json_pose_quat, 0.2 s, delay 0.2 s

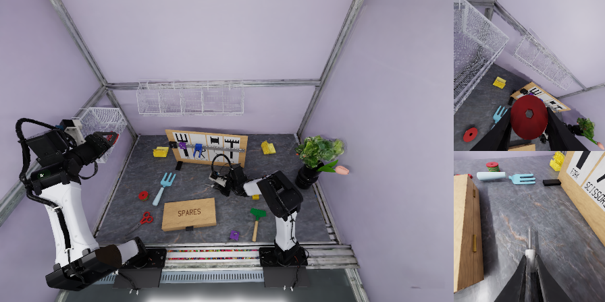R 334 0 30, 25 78 -57, 96 -28 3, 14. L 329 365 420, 92 -20 -34, 7 -77 64, 47. Camera -120 -66 886, 63 0 -77, -1 -100 -1
{"right": {"position": [0.334, 0.000, 0.030], "rotation": [0.268, -0.705, -0.536, -0.381], "gripper": 0.014}, "left": {"position": [0.329, 0.365, 0.420], "rotation": [0.265, 0.789, 0.215, 0.512], "gripper": 0.047}}

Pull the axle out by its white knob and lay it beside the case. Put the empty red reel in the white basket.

{"right": {"position": [0.324, 0.002, 0.013], "rotation": [0.279, -0.706, -0.538, -0.367], "gripper": 0.007}, "left": {"position": [0.327, 0.403, 0.455], "rotation": [0.202, 0.807, 0.159, 0.531], "gripper": 0.040}}
